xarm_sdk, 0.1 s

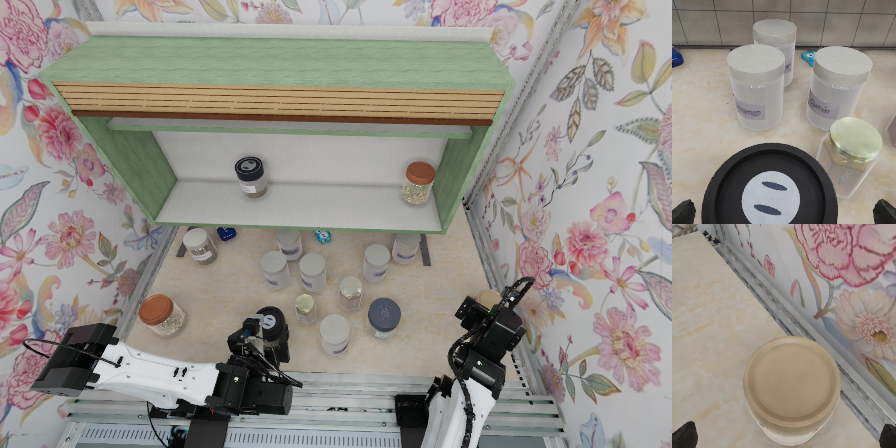R 204 -445 160, 71 -50 -49, -58 -81 -1, 94. L 152 123 139, 95 -8 -31, -7 -100 5, 94. Camera -116 -58 891, 63 2 -78, 3 -100 0
right.set_servo_cartesian([204.3, -445.1, 160.4, -179.4, -61.0, -36.0])
right.set_gripper_position(841)
left.set_servo_cartesian([151.7, 122.9, 139.0, 171.7, -71.5, 3.9])
left.set_gripper_position(845)

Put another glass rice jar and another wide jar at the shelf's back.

right.set_servo_cartesian([196.7, -444.3, 144.6, -180.2, -59.4, -34.8])
right.set_gripper_position(850)
left.set_servo_cartesian([148.3, 128.7, 143.5, 180.3, -74.5, -5.3])
left.set_gripper_position(850)
